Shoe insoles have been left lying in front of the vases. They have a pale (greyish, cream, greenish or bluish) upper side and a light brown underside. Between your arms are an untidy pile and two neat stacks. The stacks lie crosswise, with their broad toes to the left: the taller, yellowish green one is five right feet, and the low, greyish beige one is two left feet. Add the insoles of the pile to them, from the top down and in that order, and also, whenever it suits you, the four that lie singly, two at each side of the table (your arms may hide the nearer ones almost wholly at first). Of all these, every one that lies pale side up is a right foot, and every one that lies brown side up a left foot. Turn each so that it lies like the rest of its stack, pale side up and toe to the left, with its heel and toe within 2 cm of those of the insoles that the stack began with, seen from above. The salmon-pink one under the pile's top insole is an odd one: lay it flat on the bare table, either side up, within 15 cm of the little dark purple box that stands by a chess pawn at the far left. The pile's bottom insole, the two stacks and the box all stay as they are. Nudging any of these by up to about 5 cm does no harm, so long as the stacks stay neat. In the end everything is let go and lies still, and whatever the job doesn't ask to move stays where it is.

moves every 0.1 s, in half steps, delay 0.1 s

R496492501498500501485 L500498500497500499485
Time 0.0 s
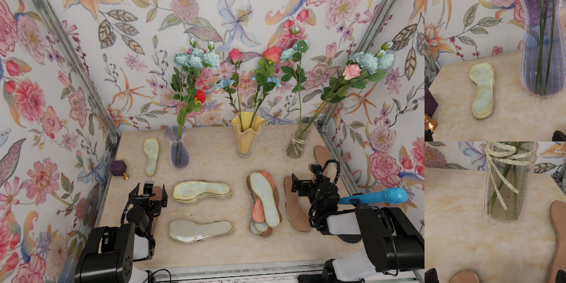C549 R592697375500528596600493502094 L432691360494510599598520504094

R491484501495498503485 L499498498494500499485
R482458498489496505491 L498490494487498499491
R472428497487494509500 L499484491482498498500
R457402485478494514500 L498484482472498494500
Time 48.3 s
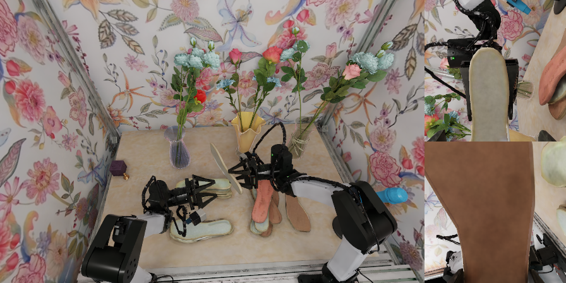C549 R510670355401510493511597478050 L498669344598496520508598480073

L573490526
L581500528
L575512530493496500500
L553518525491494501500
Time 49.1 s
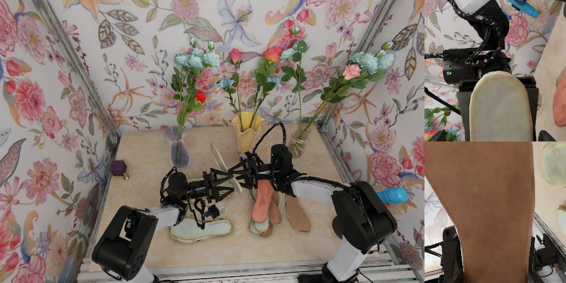C549 R510670355401510494511597478050 L514665348598495517508598482073

L510516508
L509514506
L509514506
L508512504
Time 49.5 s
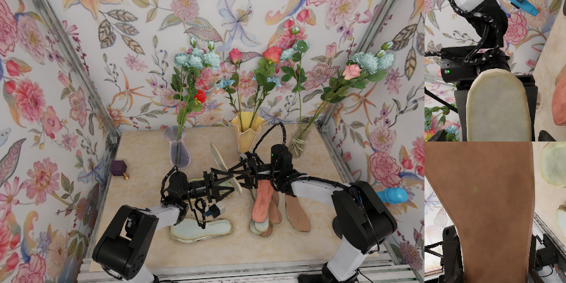C549 R510670355401510494511597478050 L514666349598496518508598481073

L505506504
hold
hold
hold
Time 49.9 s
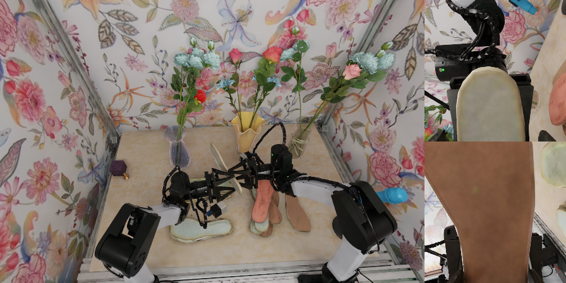C549 R510670355401510494511597478050 L515667349598496519507598480073

hold
hold
L499500498500500500461
L499500498500500500461
L499500498500500500479
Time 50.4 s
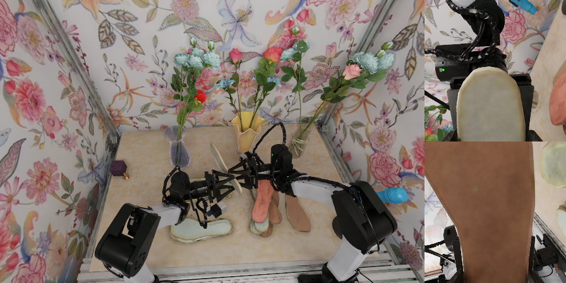C549 R510670355401510494511597478050 L515667349598496519507598480052

L499500498500500500486
L499500498500500500486
L500500500500500500486
R500500500500500500526
R500500500500500500526
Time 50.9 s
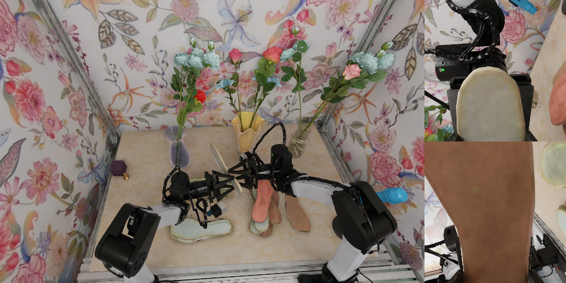C549 R510670355401510494511597478053 L515667349598496519507598480049

R500500500500500500519
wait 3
R514500503 L493498497
R528498503500502500500 L488498496497500499490
R559492506502512492500 L478490493487496502490
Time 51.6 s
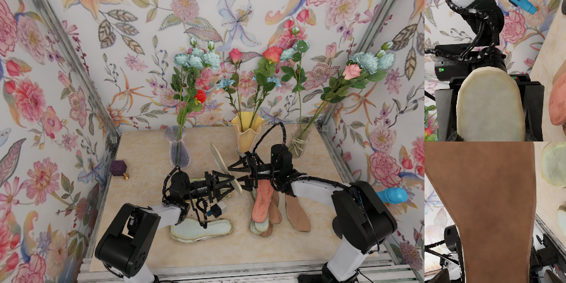C549 R510670355401510494511597479074 L515667349598496519507598480049

R588488509503524486500 L474482486476494504490
R616484505505538468500 L471470478455488508490
R626490498508548451500 L473464477438484512490
R634514493505550427500 L476480475417478519490
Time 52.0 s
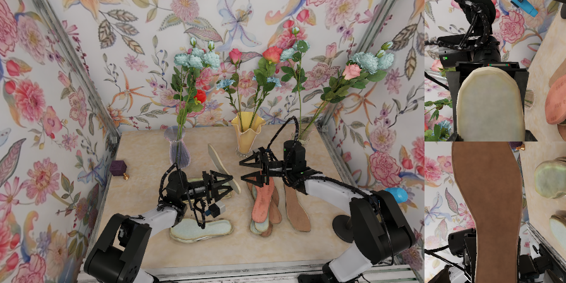C549 R523666359402517509515597481074 L513663347598500521506596471049

R641534493500550409500 L479496476404472525490
R655552488494538389500 L480524470393466535490
R669568477485528376500 L478548459386464542490
R679580463473508365500 L471582449384458553490
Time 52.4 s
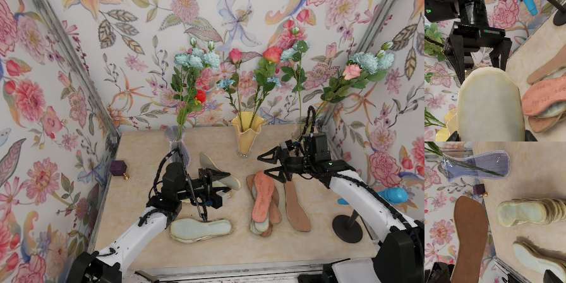C549 R542663363421550535547586481074 L510657344593520530503579439049

R684590452460492361500 L464604442383454563490
R678598447446476368500 L457634432390450573490
R672592437440466377500 L452654431395450581490
R639566434444468405500 L447678434408450585490
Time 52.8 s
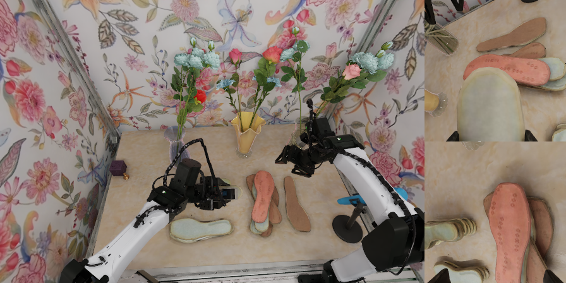C549 R565671365466590528588541476074 L509669336576559526500540408049

R609540437454470430500 L445682438422452588490
R572518445469480456500 L447660449444460575490
R548506456478490474500 L456634462462468561490
R529502464484496487500 L466598482480476539490
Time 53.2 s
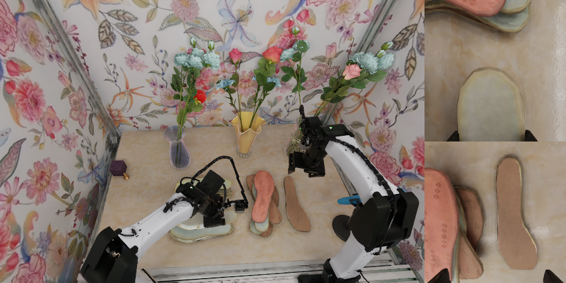C549 R578677361495599510599507485074 L504697327540591507508504400049

R522502471487500492500 L474582486489484524490
R517502475488500493500 L480558492493488512490
R515502476489502495500 L491540497498492504490
R511502481491502497500 L497520499
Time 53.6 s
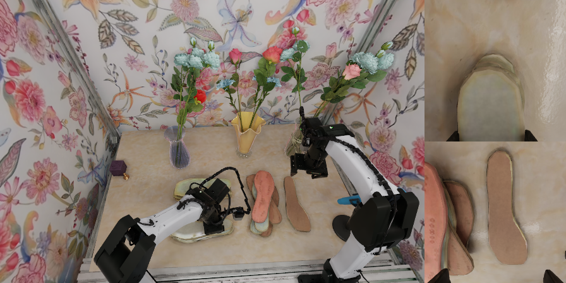C549 R580677359498600507599503486074 L500709325527596504515500401049

R507502486493502497500 L498514497
R504502492 L497510495
L496508493
L494508492494498502490
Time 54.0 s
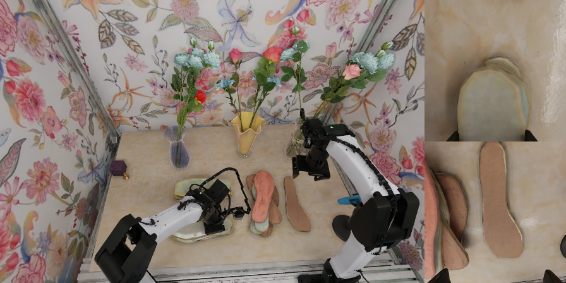C549 R581677357500600503599501486074 L500710326528596506516501401049

L493510490495498503490
L493510490495498503490
L494506492
L497504495
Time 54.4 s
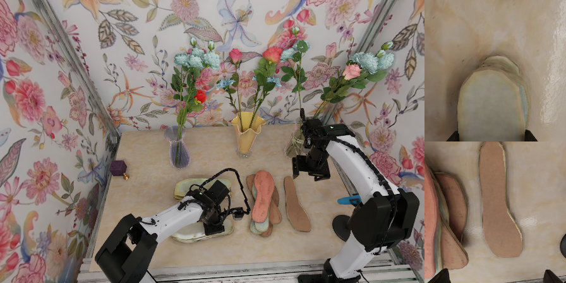C549 R581677357500600503599500486074 L500711325527596505517501401049

L499500496
L499500496
hold
hold
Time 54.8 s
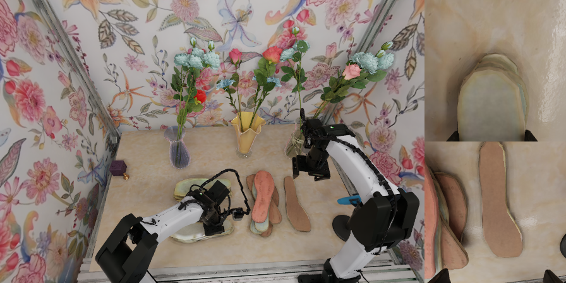C549 R581677357500600503599500486074 L500711325526596504517500401049

hold
hold
R495516537511498502500 L501498497499502498490
R493532572522496504500 L501496497501504497490
R498578595519498504500 L501496497501504497525
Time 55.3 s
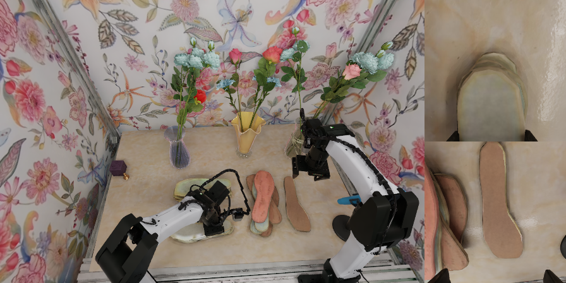C549 R581678359500600505599501486074 L499711324526596504517499401049

R502620602512498504500 L501496497501504497525
R508654584501498502500 L501496497501504497518
R509666568498498501500 L501496497
R502646539497498502500 L502486499
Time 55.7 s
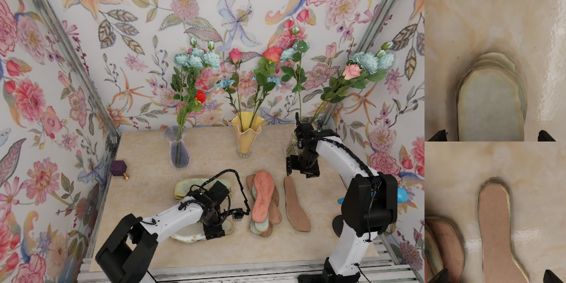C549 R582697371500600506599501485074 L499711324526597504517499401072

R495622518497498502500 L502474499
R491582504498498501500 L505450504498490489500
R488554496499496503500 L508428512497478481500
R487526499 L513408523490456463500
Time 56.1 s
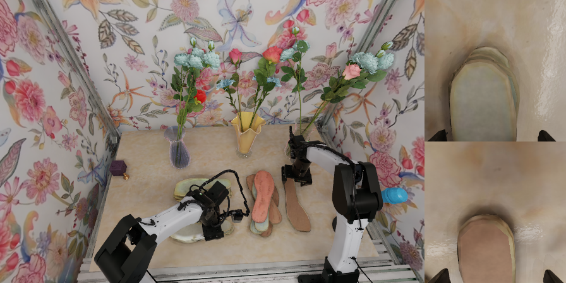C549 R583716373500600500599500484074 L499709323526597502516497401072

R490514499 L510404529484436451500
R492510498 L509408532472422439500
R491510494 L515410533464418431500
R492510491 L516418535454418423500
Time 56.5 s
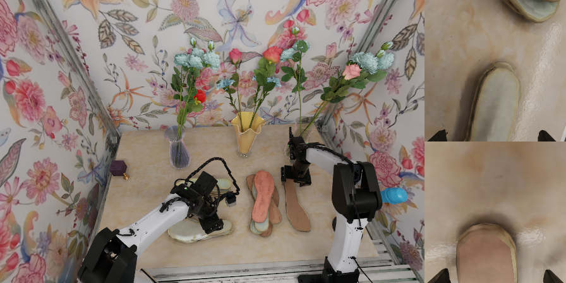C549 R583718374500600502599500484074 L499697327545589506543484411072

R492510491 L519418536449420419500
R494506494 L522412541442428416500
R493502497 L524404544440434410500
R494502499 L523398549435444409500
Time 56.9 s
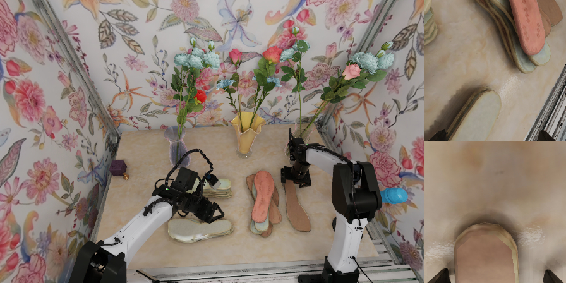C549 R583719373500600501599500485074 L499688332570570511562446443072

R496500498 L519398550431452407500
L517392551429466410500
L514394551427476412500
L510406544430490424500
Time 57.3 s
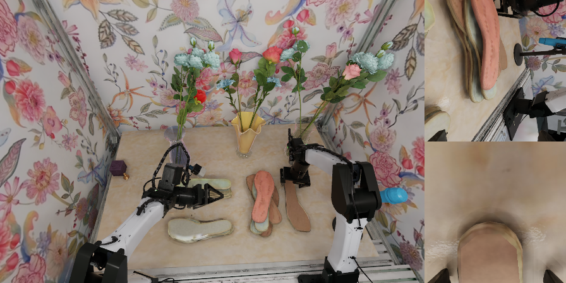C549 R582719373499600501599501485074 L500677339590541514542411486072

L504418536435502435500
L502430525454508452500
L499444517468510466500
L498458508484508479500
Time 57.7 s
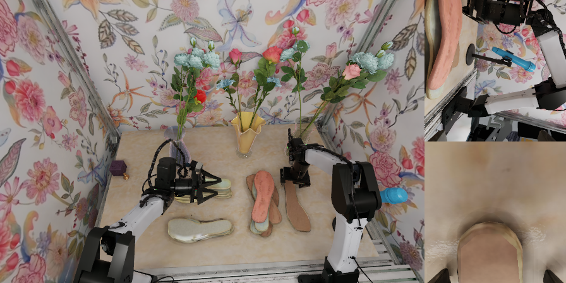C549 R582719372499600501599501485074 L501668344598516509514403519072

L497472507494506487500
L497480507500502493500
L497488507
L496492508
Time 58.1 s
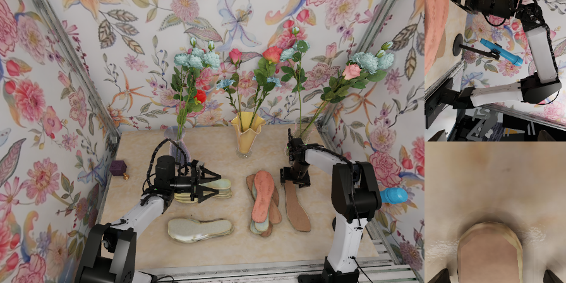C549 R582719372499600501599501485074 L502665344599511505509403524072

L496492508
L496496508
L499498506
hold
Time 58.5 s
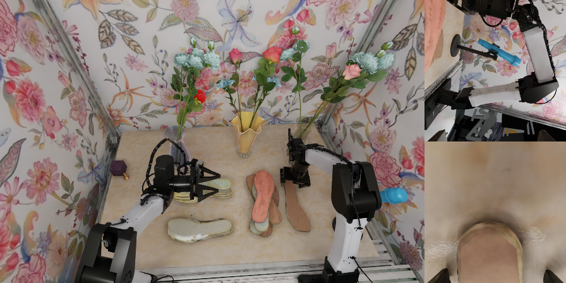C549 R582719372499600501599501485074 L501664345599510505508403524072

hold
hold
hold
hold
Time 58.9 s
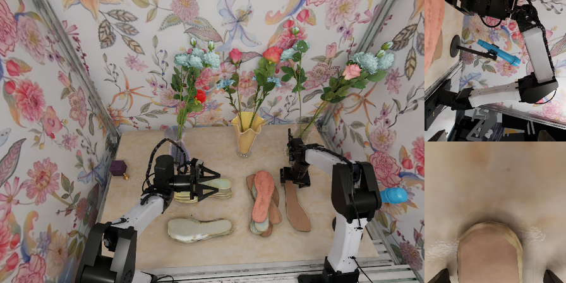C549 R582719372499600501599501485074 L501664345599509505508403523072

R500502500500500500479
R500504500500500500479
R500504500500500500468
R499504503500500500479
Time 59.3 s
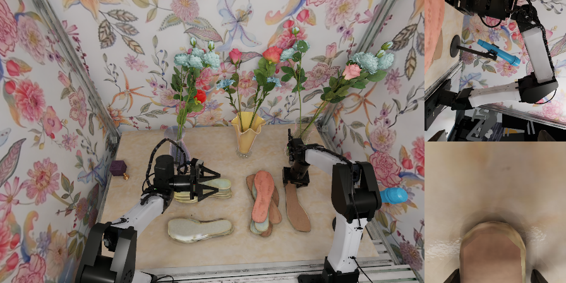C549 R582719372499600501599501485051 L501664345599509505508403523072

R499502503500500500486
R499502503500500500486
R499502503500500500486
R505494504
R511486505
R517458503
R521432503497502499490
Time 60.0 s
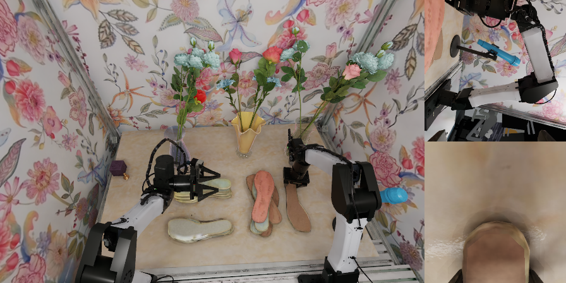C549 R583719372499600500599501486048 L501664345599509505508403523072

R511388495497504499490
R503356486498508501490
R483328461503516505490
R467312440508526509490
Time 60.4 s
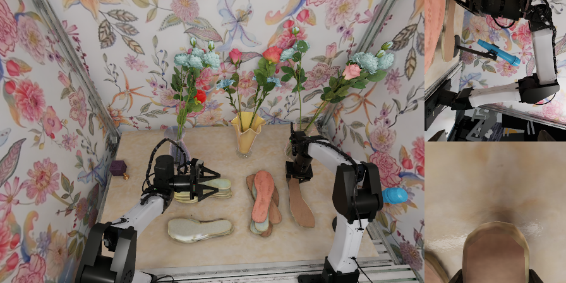C549 R583707373499600499599500485048 L501664345599509505508403523072

R451312422520538520490
R435318416530548531490
R424336411539558548490
R419354410543564561490
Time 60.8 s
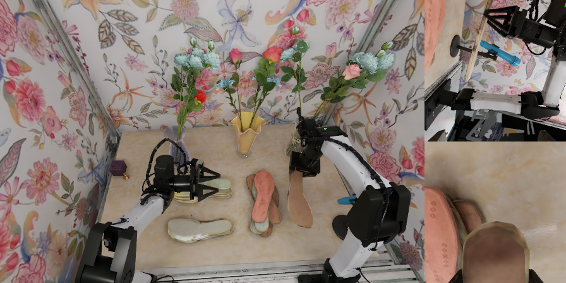C549 R576679364491599513595513472048 L501664345599509505508403523072

R405378419543562579490
R393388439549558595490
R383406465547546608490
R376414484546534616490
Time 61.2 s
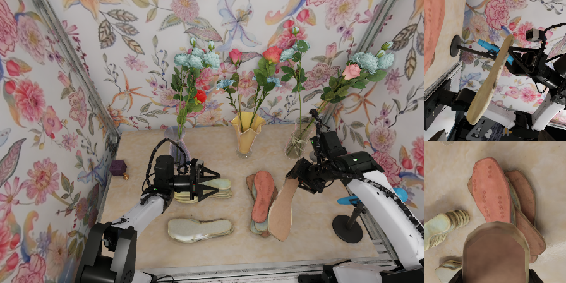C549 R563664346466586538574549455048 L501664345599509505508403523072

R375428514540518618490
R372432532536504615490
R382436550535492607490
R387432553536482598490
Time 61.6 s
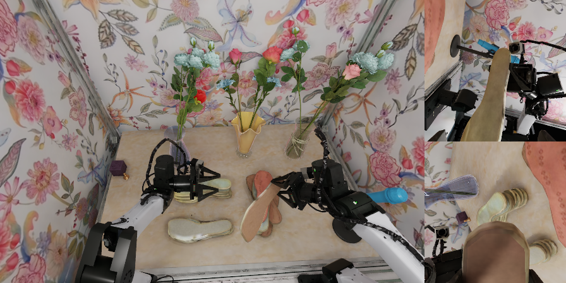C549 R546666342436557551537581455048 L501664345599509505508403523072

R397430561539474587490
R402434565540468579490
R411444564541468569490
R421452557543468561490
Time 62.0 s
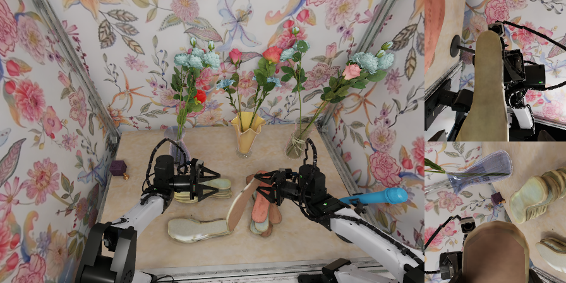C549 R532672351417531547510590458048 L501664345599509505508403523072

R437448539542472549490
R457440522541476540490
R476422504538484532490
R486422497533490524490
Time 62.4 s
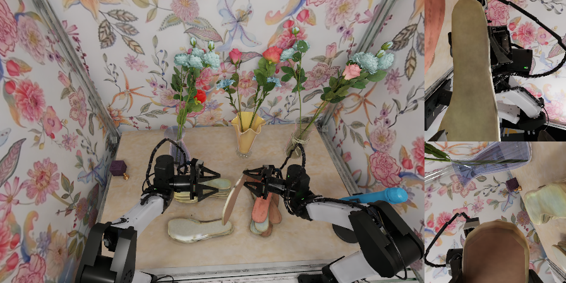C549 R524677359409513539498593464048 L501664345599509506508403523072

R492434496525494517490
R495448496520496513490
R496456498517496511490
R496460498516498509490
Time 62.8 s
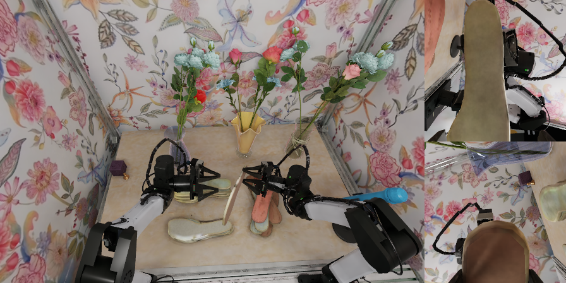C549 R523672359407506537494595470048 L501664345599509506508403523072

R497466499512498507490
R498474501511500505490
R500480500508500504490
R500484500507500503490
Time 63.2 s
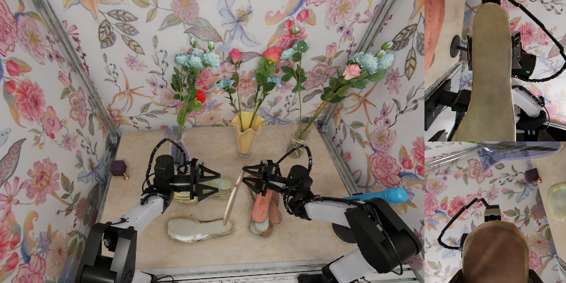C549 R522669358407502536492596474048 L501664345599509506508403523072

R501488502
R500492500
R499494503
R499494503
R501494502
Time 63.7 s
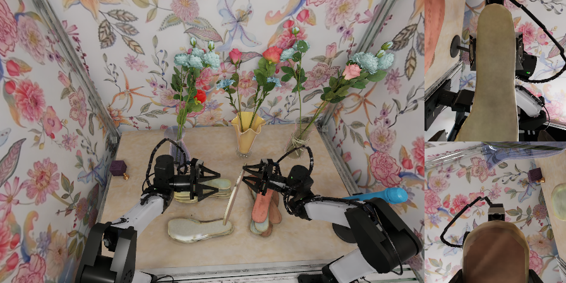C549 R522668358407500536491597476048 L501664345599509506508403523072

hold
hold
hold
hold
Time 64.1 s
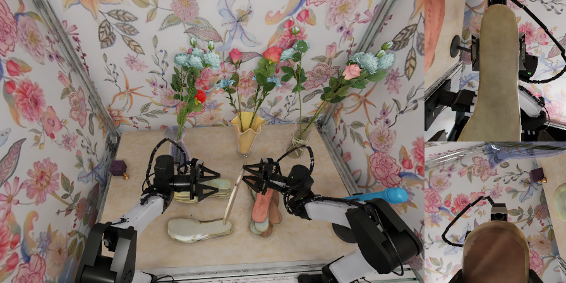C549 R522667358407500536490597477048 L501664345599509506508403523072

hold
hold
hold
hold
hold
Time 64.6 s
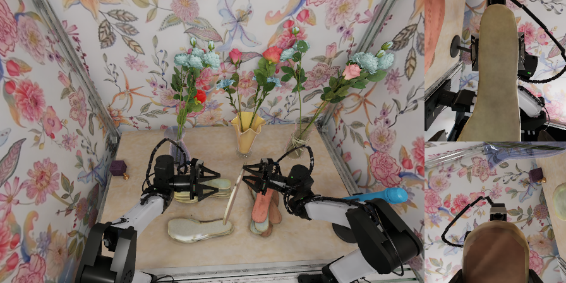C549 R522668358407500536491597476048 L501664345599509506508403523072

hold
L511500505
L523502509
L550504517
L573504519499502498500
L580502519
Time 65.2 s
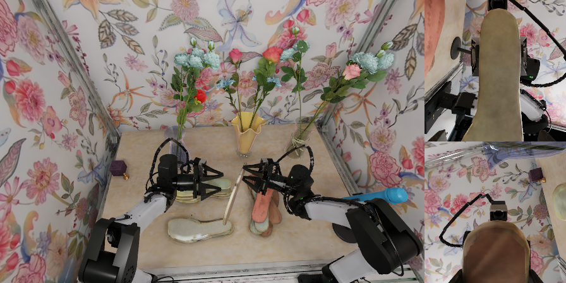C549 R522668358407500536491597476048 L506665346599510505509403523072

L573498519
L550492515502496496500
L535490513502494496500
L517490511502494496500
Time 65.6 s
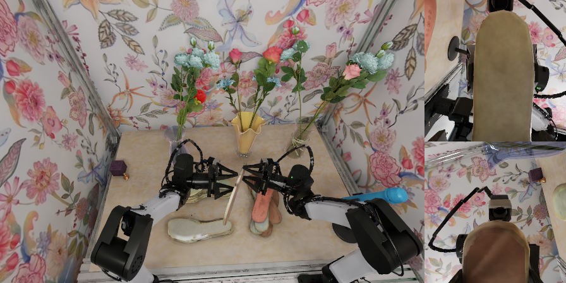C549 R522668358407500536491597476048 L517666348599510503509403524072

L509494506
L503494505
L504496502
hold
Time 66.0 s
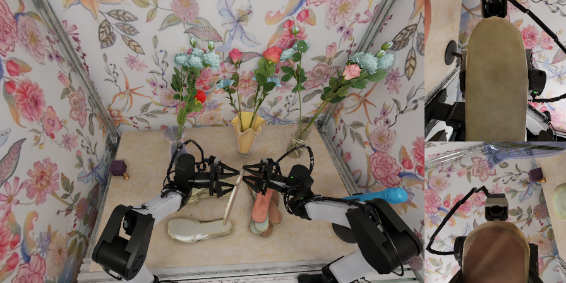C549 R522668358407500536491597476048 L518666349599509505508403523072

hold
hold
hold
hold
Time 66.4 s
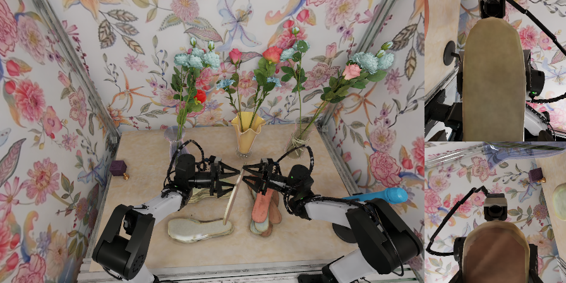C549 R522668358407500536491597476048 L518665349599509505507403523072

hold
hold
hold
L499504498498500501462
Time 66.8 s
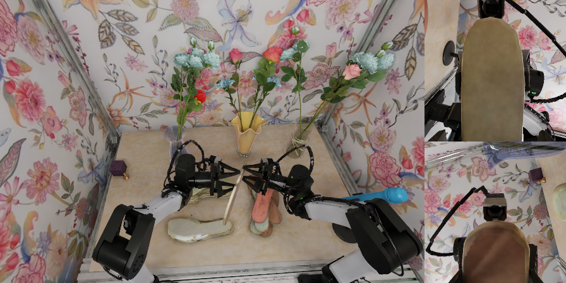C549 R522668358407500536491597476048 L518665349599509505507403523072

L499502498498500501462
L499504498498500501480
L499502498498500501484
L499502498498500501484
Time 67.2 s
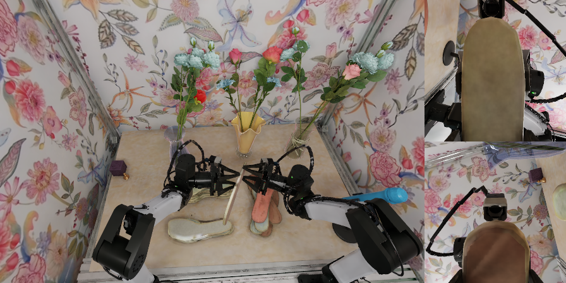C549 R522668358407500536491597476048 L518665349599509505507403523051

L499502498498500501484
R500500500500500500525
R500500500498500501525
R498500501500500500518
hold
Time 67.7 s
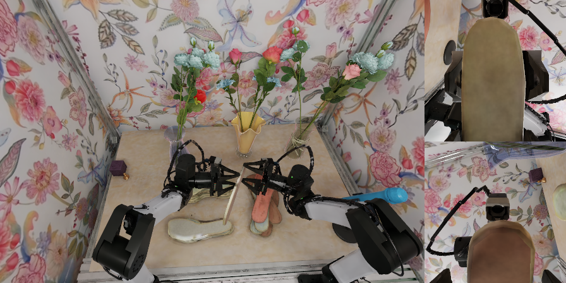C549 R522667358407500536491597476072 L518666349599509505508403524051

hold
hold
R512504497 L494496499504500499490
R522502493 L487496499
R547498488504508492500 L476500492516498506490
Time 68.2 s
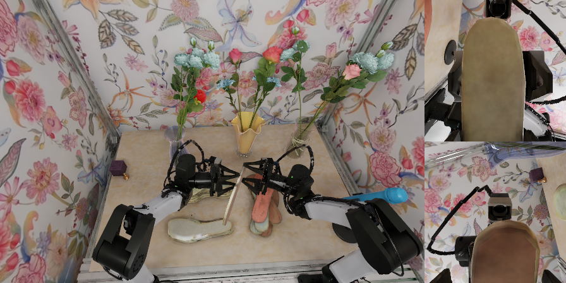C549 R522667358407500536491597477072 L518666349599510505508403524051

R568498484509516484500 L467504483527496511490
R590502484517528465500 L454520470547492527490
R595508488523536448500 L450534464561490538490
R600532491524542427500 L450550457575498556490
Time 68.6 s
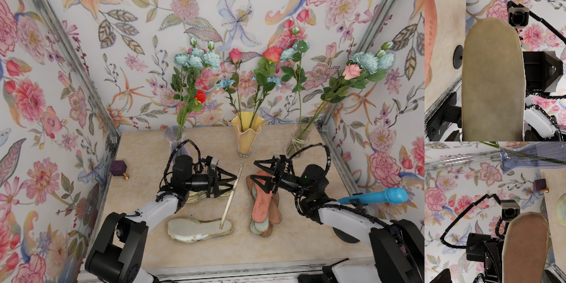C549 R532659356410500544495599490072 L515666346598515509514401510051

R604556498518544411500 L450566454582504566490
R612568503513540393500 L448584450582516577490
R618570501510536381500 L447590446582528585490
R623576493501524372500 L448592443579544590490
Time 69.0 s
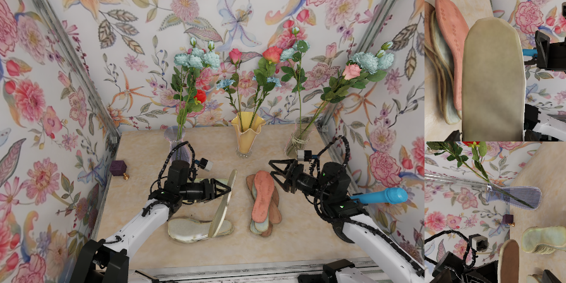C549 R547655355425519564531595507072 L507673340591537519541414471051

R626584484495514366500 L448584443577554591490
R629590477484500364500 L449576448573568588490
R629592470478490361500 L447574446567576587490
R619590469468482372500 L448572450557584582490
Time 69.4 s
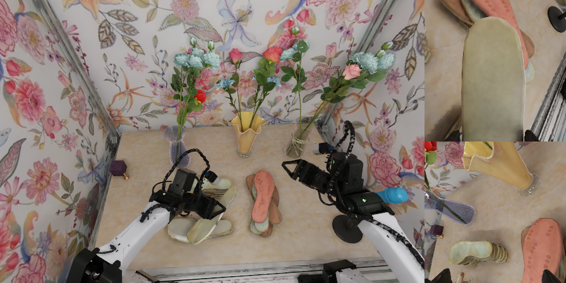C549 R564657356453550573579561509072 L501686332573567516558453433051

R611584465465476382500 L447574453550588579490
R589570465465476408500 L451578463535578568490
R570556468470480429500 L456580469526568557490
R546542475475486454500 L466574482515546538490
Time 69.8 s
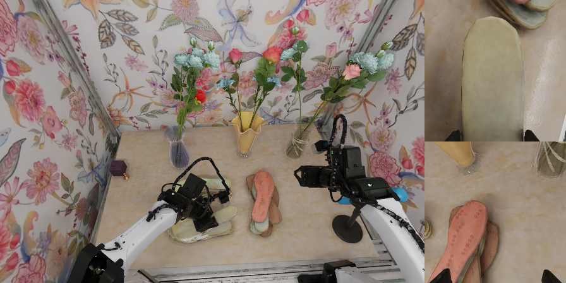C549 R577664354480575564598515514072 L495696325550586510534491406051

R528532481481492472500 L476572485508530523490
R520526487486498486500 L482560488502516513490
R515522490487500492500 L493544493502508506490
R512520492488502493500 L499522498
